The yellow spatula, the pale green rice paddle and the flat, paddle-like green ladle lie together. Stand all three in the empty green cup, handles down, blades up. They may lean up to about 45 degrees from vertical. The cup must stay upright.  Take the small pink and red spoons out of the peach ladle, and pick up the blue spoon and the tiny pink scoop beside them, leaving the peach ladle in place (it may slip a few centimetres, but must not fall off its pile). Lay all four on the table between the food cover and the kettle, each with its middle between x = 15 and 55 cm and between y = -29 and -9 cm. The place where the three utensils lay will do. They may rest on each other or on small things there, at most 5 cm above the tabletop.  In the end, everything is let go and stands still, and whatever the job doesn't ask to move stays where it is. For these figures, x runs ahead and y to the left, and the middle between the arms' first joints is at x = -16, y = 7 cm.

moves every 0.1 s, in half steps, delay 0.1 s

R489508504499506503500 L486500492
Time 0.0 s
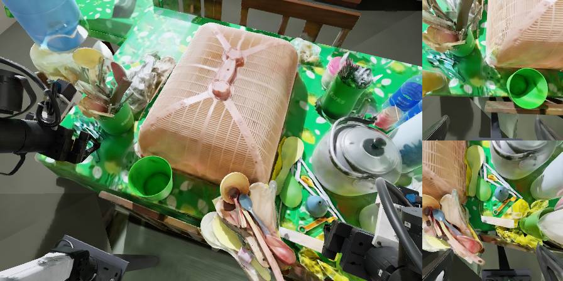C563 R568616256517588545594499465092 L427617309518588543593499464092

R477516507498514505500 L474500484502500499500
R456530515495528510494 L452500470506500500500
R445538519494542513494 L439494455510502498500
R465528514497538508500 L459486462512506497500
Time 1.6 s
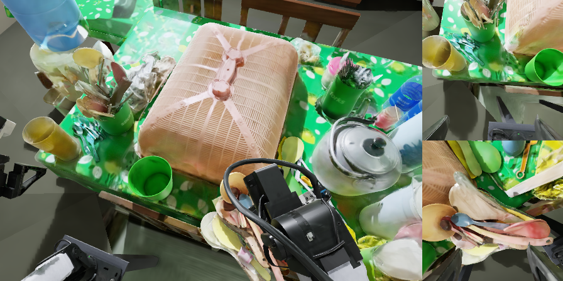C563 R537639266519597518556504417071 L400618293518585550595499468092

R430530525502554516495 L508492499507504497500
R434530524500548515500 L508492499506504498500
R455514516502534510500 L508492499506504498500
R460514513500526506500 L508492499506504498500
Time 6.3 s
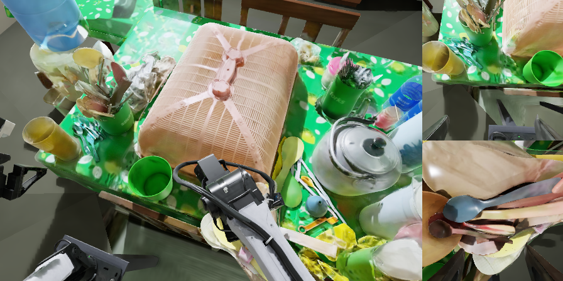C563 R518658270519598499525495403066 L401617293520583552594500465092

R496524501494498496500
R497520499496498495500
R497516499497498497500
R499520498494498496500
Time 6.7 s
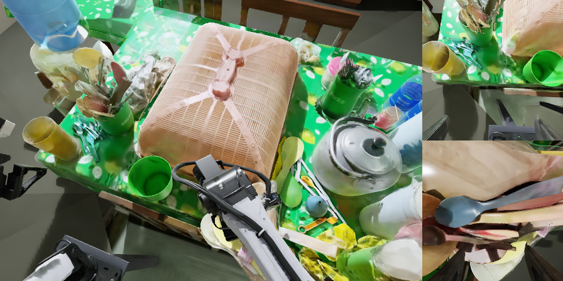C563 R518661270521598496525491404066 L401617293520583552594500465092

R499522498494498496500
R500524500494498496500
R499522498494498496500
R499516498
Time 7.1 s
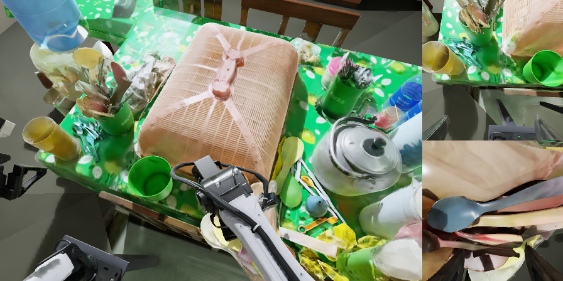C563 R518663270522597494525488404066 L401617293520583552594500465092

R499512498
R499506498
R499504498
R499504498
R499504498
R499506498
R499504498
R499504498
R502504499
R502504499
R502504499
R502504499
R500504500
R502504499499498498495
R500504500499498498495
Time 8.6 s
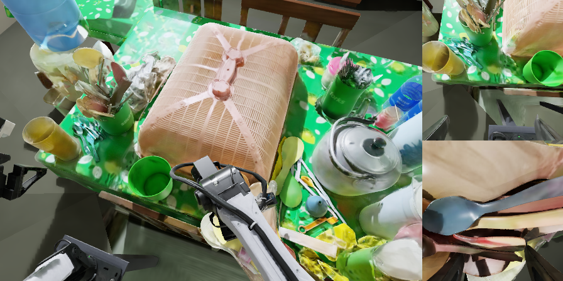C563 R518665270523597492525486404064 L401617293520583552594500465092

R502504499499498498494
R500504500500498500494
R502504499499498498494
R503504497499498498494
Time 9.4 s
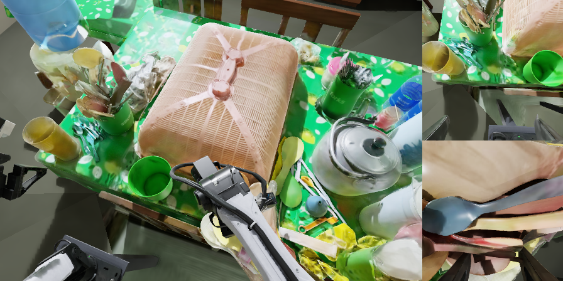C563 R518665270523597492525486404051 L401617293520583552594500465092

R503502497499498498495
R503504497499498498507
R503502497
R503502497
R503502497
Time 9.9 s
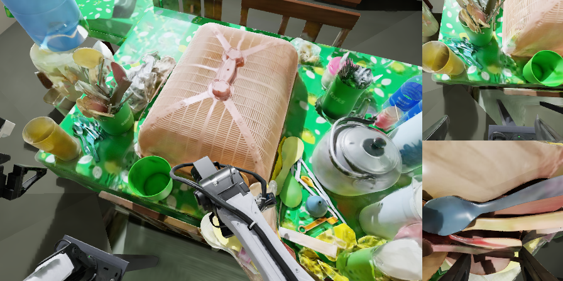C563 R518665270523597492525486404051 L401617293520583552594500465092

R503502497
R503502497
R503502497
R503502497
hold
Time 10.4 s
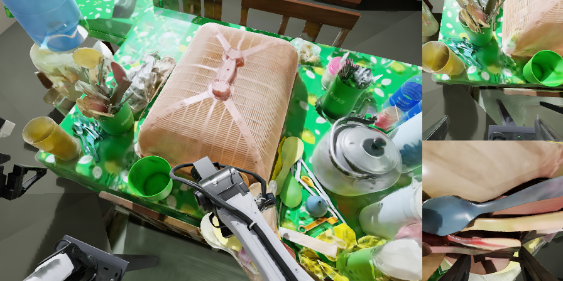C563 R518666270523597492526486404051 L401617293520583552594500465092

hold
hold
R503496501
hold
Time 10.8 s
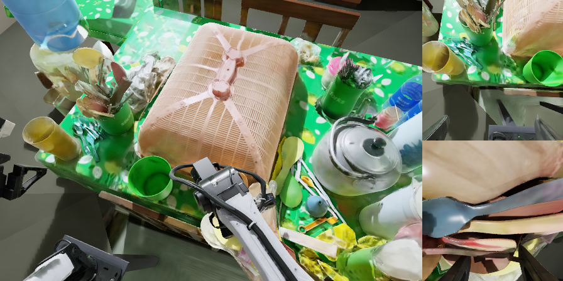C563 R518666270523597492526485405051 L401617293520583552594500465092

hold
R498496501502500499509
R493494498502498499500
R485492495503496501500
R477490492503494503500
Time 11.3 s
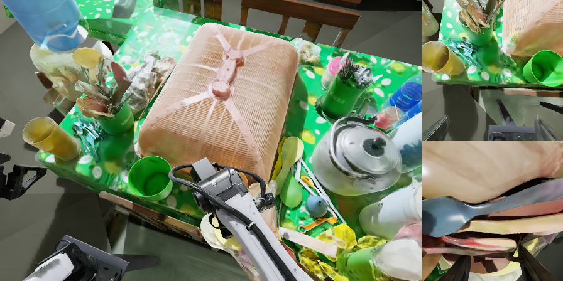C563 R518666270524597492526486405051 L401617293520583552594500465092

R474480489505492507500
R473468487507492508500
R480444486514494514500
R485422489520496518500
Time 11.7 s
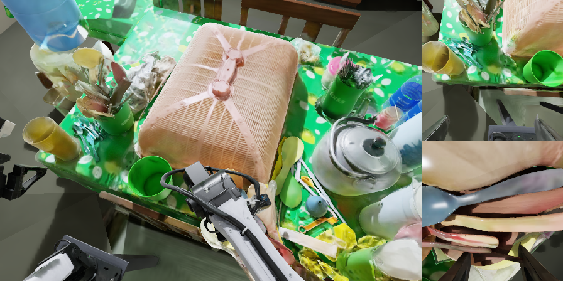C563 R515665268525597495531487406051 L401617293520583552594500465092

R504412494523492519500
R516416498522486517500
R542438503514476514500
R564456509511466511500
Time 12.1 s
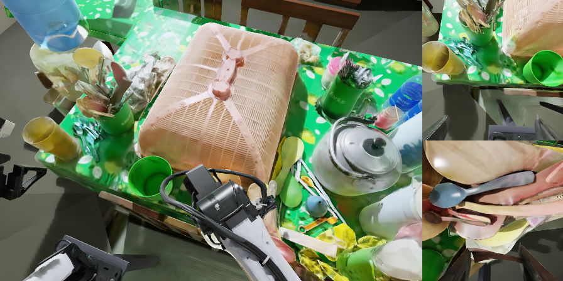C563 R515654266517598506538499407051 L401617293520583552594500465092

R584472517505462507500
R588478517501456504500
R572482513501458504500
R570484514501456504500
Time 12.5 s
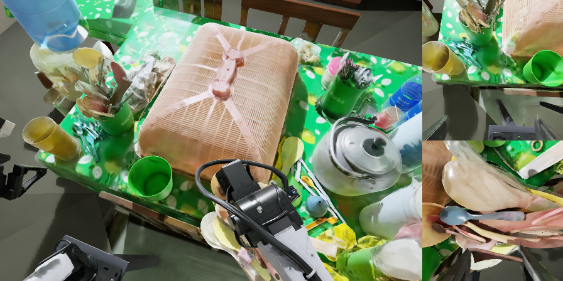C563 R528651269514598511552502415051 L401617293520583552594500465092

R573484512501454504500
R567482512501458504500
R569482512501456504500
R570484515501452504500
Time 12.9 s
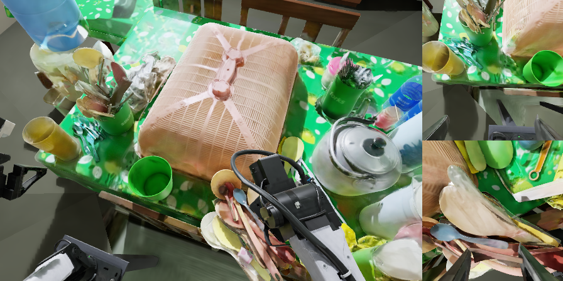C563 R540651271512598512568501426051 L401617293520583552594500465092

R565484513503458503500
R567484512504454505500
R570484514504452505500
R563482512504458505500
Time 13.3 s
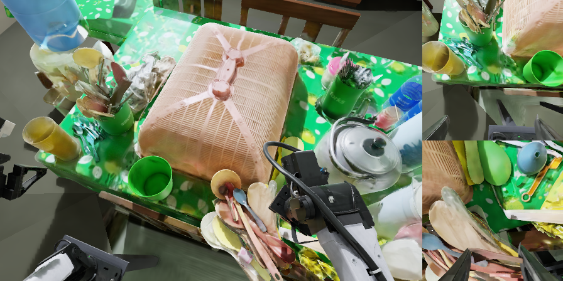C563 R552652274510599513581500441051 L401617293520583552594500465092

R561496513504456505500
R562508516504456505500
R556536512502460506500
R544558508498466507500
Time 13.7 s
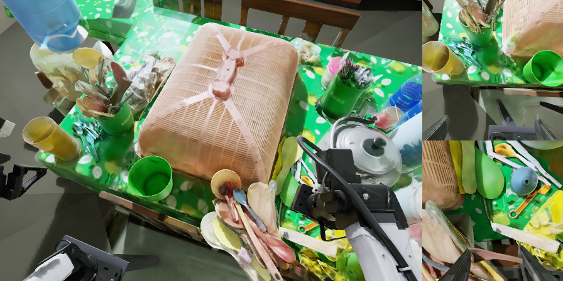C563 R564653276508598516591500458051 L401617293520583552594500465092

R522550500497474508500
R509558501495482509500
R503570501495490509500
R502586499493494509500
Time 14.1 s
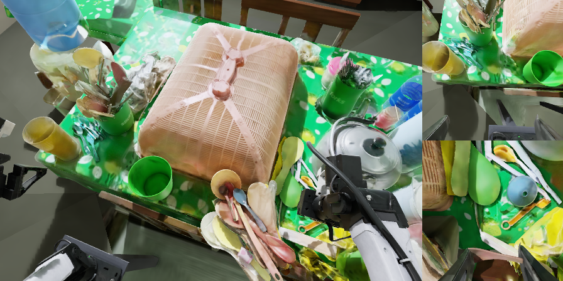C563 R569662277506599516595499470051 L401617293520583552594500465092

R502592495493498509500
R501586497493500509500
R499576496495502509500
R499558498495504510500
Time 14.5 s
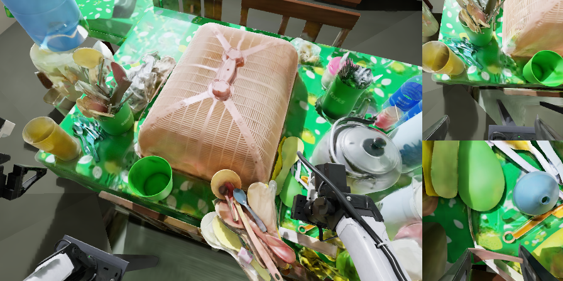C563 R569676276505599513596499472051 L401617293520583552594500465092

R499546498497504510500
R501540502499504509500
R501536502498504507500
R502532499497504508500
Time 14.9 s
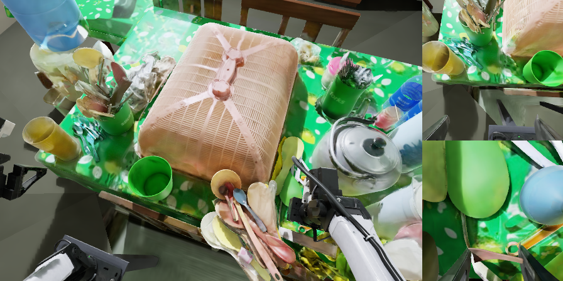C563 R569684276504599512596500472051 L401617293520583552594500465092

R501526502498504507500
R501524502498504507500
R501524502498504507500
R501524502498504507500
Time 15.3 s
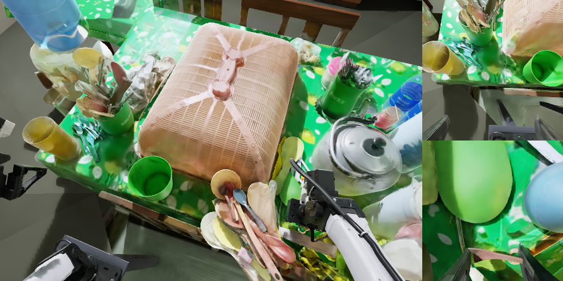C563 R569688276504599511596499472051 L401617293520583552594500465092

R501524502501504508500
R503516501501504508500
R502510499498504507500
R501506502498504507500
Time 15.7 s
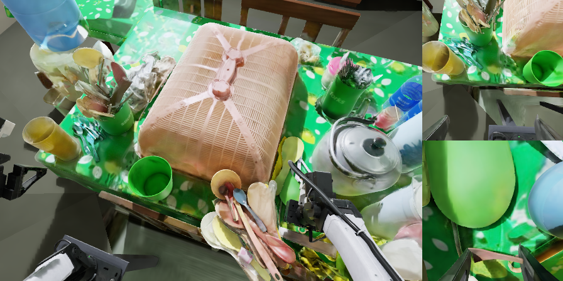C563 R569690276504599511596500472051 L401617293520583552594500465092

R501506504500504506500
R501506504500504506500
R501506504500504506500
R501506504500504506500
R501506504500504506500
R501506504500504506500
R501504502500502506500
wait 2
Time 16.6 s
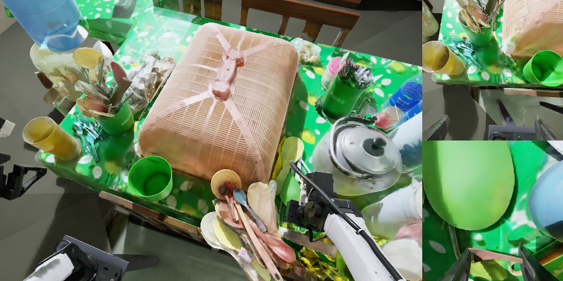C563 R569691276502599510596501471051 L401617293520583552594500465092

hold
hold
hold
hold
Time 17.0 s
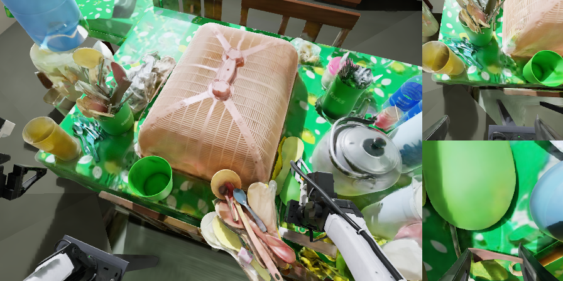C563 R569691276501599511596502471051 L401617293520583552594500465092

hold
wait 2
R501498502500500500514
R501498502500500500510
hold
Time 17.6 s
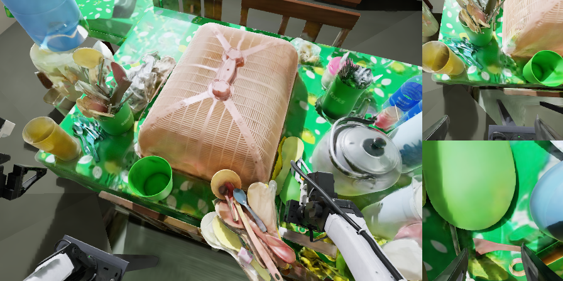C563 R569691276501599511596502471060 L401617293520583552594500465092

hold
hold
R501498504
R501498504
R501496504
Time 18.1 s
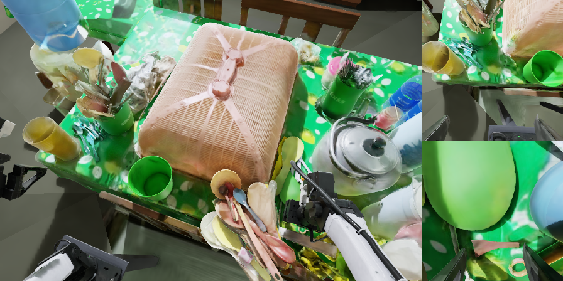C563 R569691276501599511596502471062 L401617293520583552594500465092

R501496504
R500496504
R500496504
R500496504
R500494504
R500496504
R500496504
R500496504
R500496504
R500496504
R500496504
R500496504
R501482508506500500500
R501468513510500498500
R502448544519504499500
R501426575528506500500
R500424592529508502500
R496436589526510505500
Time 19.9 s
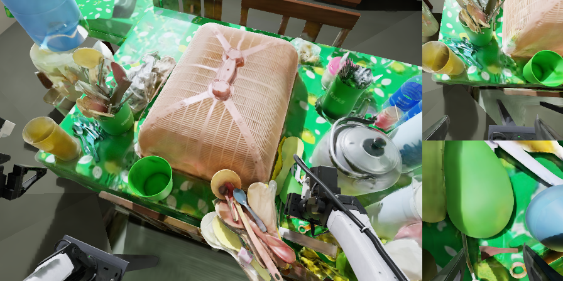C563 R569688281501599516596504471062 L401617293520583552594500465092

R492454585520510507500
R491478559511508506500
R491486559507510508500
R491486570509510507500
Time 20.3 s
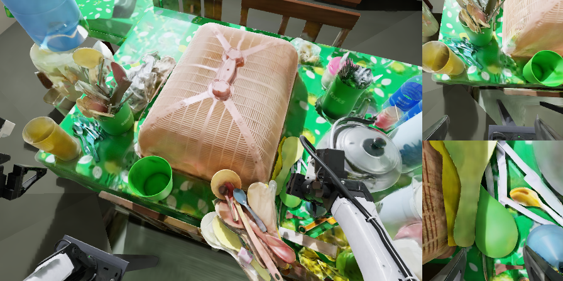C563 R570679297500595530594510468062 L401617293520583552594500465092

R489482582512510508500
R487492576510510509500
R482498565507510508500
R482504552506508509500
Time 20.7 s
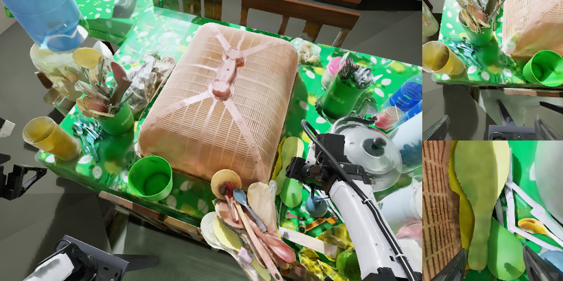C563 R571677310499593536592515464062 L401617293520583552594500465092

R481504544503506507500
R482502535503506507500
R482502531502504506500
R482502524502504506500
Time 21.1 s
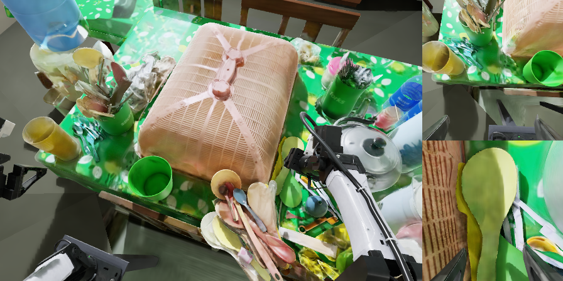C563 R571678317498592538591518461062 L401617293520583552594500465092

R480504521
R481504518
R480504521
R482504520500502504500
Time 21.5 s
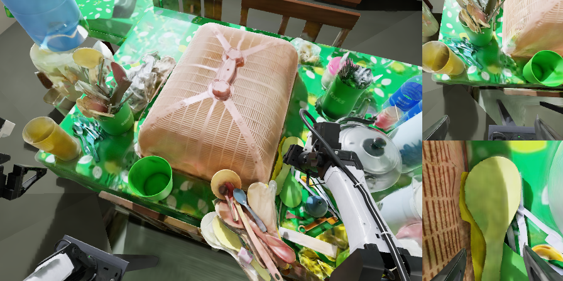C563 R571678320497592539590519460062 L401617293520583552594500465092

R482504515
R482502509
R483500505
R482498503
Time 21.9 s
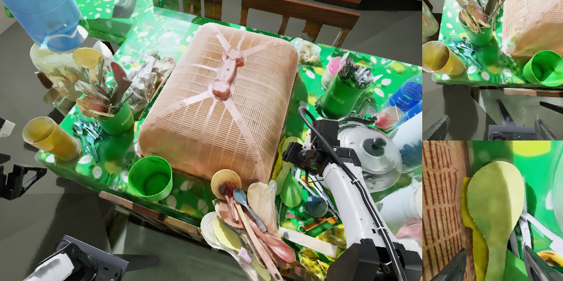C563 R571679322497592539589520460062 L401617293520583552594500465092

R482500503
R484500502
R484500502
R484500502
R484500502
R484500502
R486500501
R487500501
R488500503
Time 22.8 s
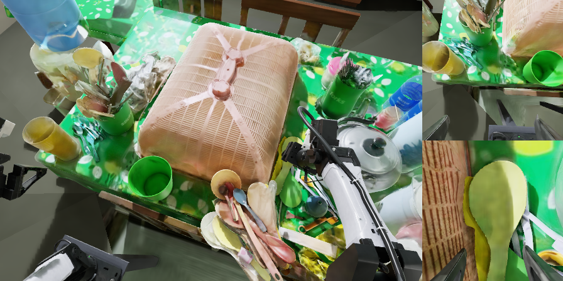C563 R570679322496592539589521460062 L401617293520583552594500465092

R488500503
R488500503
R488500503
R489500500
R489500500
R489500500
R489500500
R489500500
R489506500
R489512500498500501500
R489522498494500500500
R490534495492500501500
R491538495490500502500
R494534496490500502500
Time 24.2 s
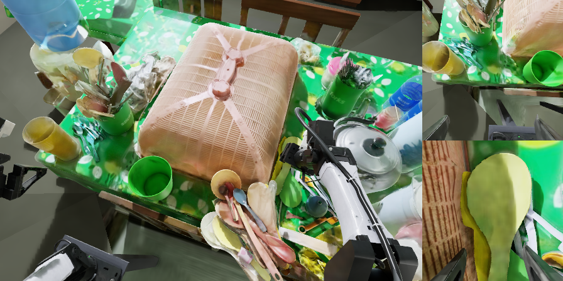C563 R569682322496593536589520459062 L401617293520583552594500465092

R495522498494500500500
R494516500496500501500
R494514500
R494518500496498501500
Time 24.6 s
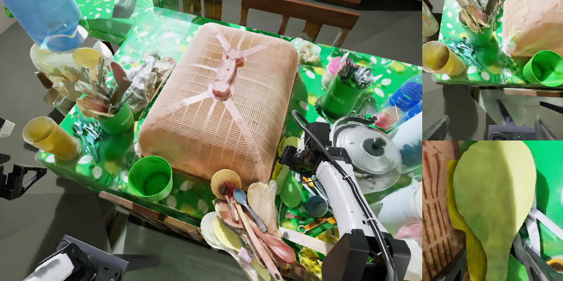C563 R569686321495594533589519458062 L401617293520583552594500465092

R494518500
R494518500496498500500
R495518498496498500500
R495516498
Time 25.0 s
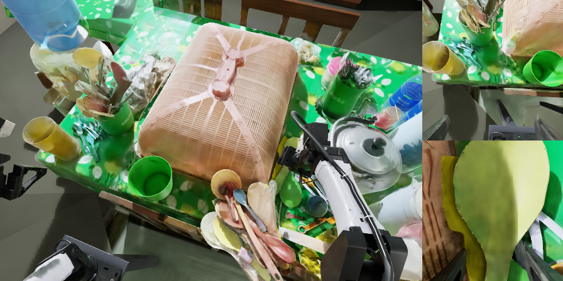C563 R569688321495595531589519458062 L401617293520583552594500465092

R495514498
R495508498
R494504500
R494504500
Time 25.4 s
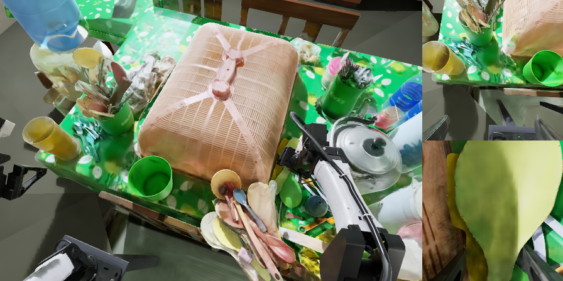C563 R569690321495595530589518458062 L401617293520583552594500465092

R494504500
R494504500
R494504500
R496502500
R496502500
hold
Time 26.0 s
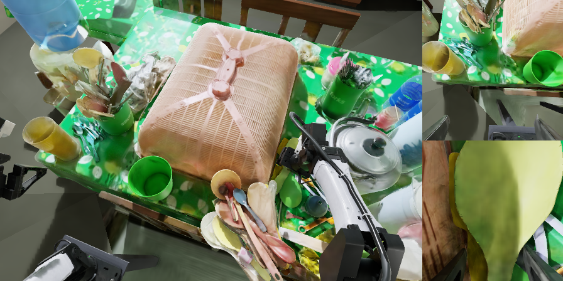C563 R568690321495595530589518458062 L401617293520583552594500465092

hold
hold
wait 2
R498504501498500501495
R496504501498500501495
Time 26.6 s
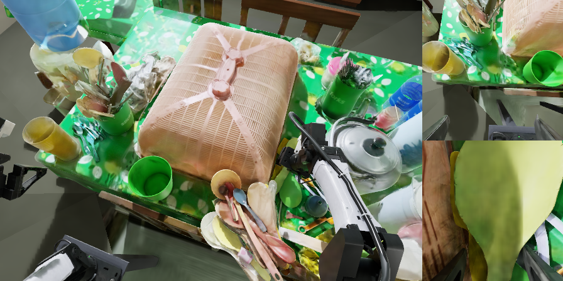C563 R568690321494595530589518458060 L401617293520583552594500465092

R494504502500500500494
R493504503500500500494
R494504502500500500494
R494504502500502500494
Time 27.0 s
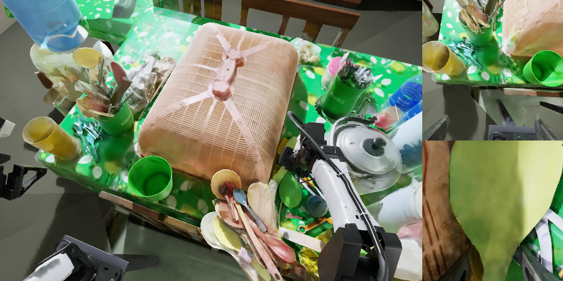C563 R567690321494595529589518459053 L401617293520583552594500465092

R496504501500502500494
R496504501500502500494
R496502501500502500494
R498502501500502500494
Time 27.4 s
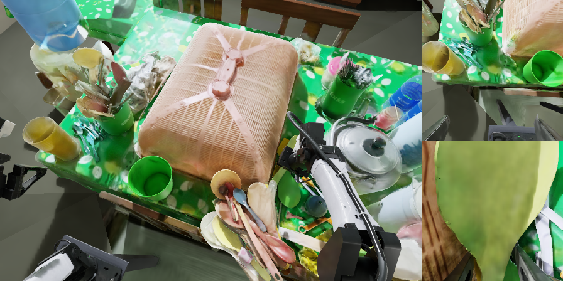C563 R567690321495595529589518459044 L401617293520583552594500465092

R498502501500502500494
R496504501500502500494
R496504501500502500494
R496504500500502500494
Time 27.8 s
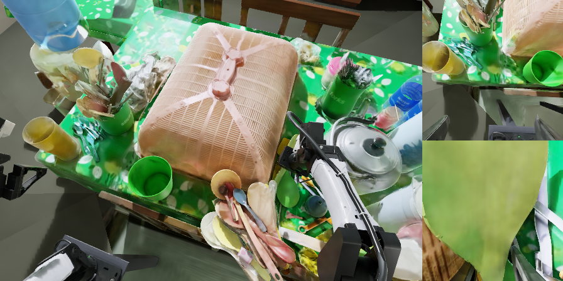C563 R567690321495595530589517459035 L401617293520583552594500465092

R497506499498502501494
R497506497498502501494
R497506497499500503494
R497508497499500503494
